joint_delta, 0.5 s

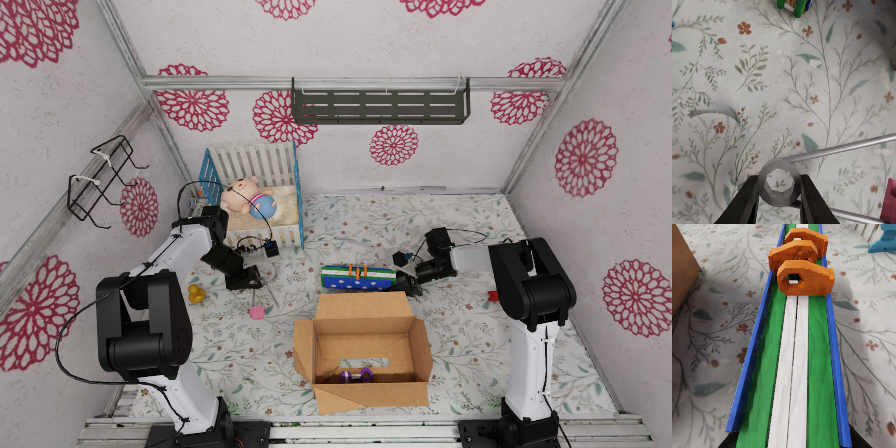R joints 10 127 70 -20 -61 -72, 368 -86 18, -4 89 -46, 100 4 -1, 43. L joints 6 105 76 -60 24 75, 341 267 93, 7 -40 -91, -94 -32 7, 29. Camera -57 52 803, 64 1 -77, -1 -100 -1

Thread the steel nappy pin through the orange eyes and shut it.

R500500500500500500499 L397459475592401109471
